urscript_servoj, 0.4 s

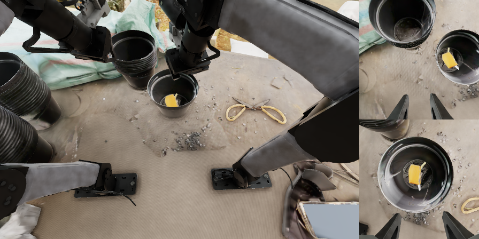R joints 37 87 91 -72 7 16, 279 -40 238, 36 13 -92, 34 -94 0, 61. L joints -12 73 94 -77 3 3, 282 169 301, 54 -14 -83, -26 -97 0, 30. Camera -85 -7 555, 52 -4 -85, -5 -100 1
servoj([0.6513, 1.5133, 1.5909, -1.2575, 0.1308, 0.2838]) # right
rq_move(87) # right
servoj([-0.2015, 1.2728, 1.6386, -1.3375, 0.0480, 0.0527]) # left
rq_move(172) # left

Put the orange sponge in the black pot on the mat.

servoj([0.6548, 1.5004, 1.6045, -1.2731, 0.1418, 0.2930]) # right
rq_move(84) # right
rq_move(173) # left
